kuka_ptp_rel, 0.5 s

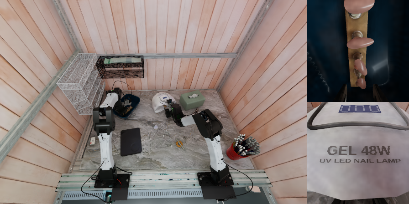R joints 25 130 68 34 3 1, 521 -65 20, 82 33 -47, 38 -93 0, 35. L joints 2 135 115 -67 3 41, 470 311 30, 4 -5 -100, -64 -77 1, 38. Camera -113 62 871, 64 -1 -77, -2 -100 0

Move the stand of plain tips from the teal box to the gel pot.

R: PTP_REL {A1 0.21, A2 -10.46, A3 -15.36, A4 4.69, A5 0.23, A6 0.07}
L: PTP_REL {A1 0.02, A2 0.12, A3 0.03, A4 0.15, A5 0.00, A6 0.02}
L: GRIP(37.9)
